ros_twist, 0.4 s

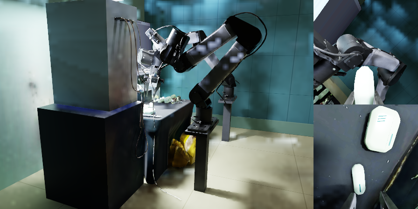R 327 95 60, 12 21 -97, 88 43 20, 32. L 213 158 294, 37 -91 20, -70 -14 70, 20. Camera -209 1203 270, 40 -89 -21, -91 -41 0

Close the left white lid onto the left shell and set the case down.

right_twist: {linear: {x: 0.008, y: 0.017, z: -0.013}, angular: {x: 0.01, y: -0.04, z: 0.00}}
right_gripper: {position: 0.033}
left_twist: {linear: {x: -0.003, y: 0.000, z: 0.001}, angular: {x: 0.01, y: -0.03, z: 0.01}}
left_gripper: {position: 0.009}
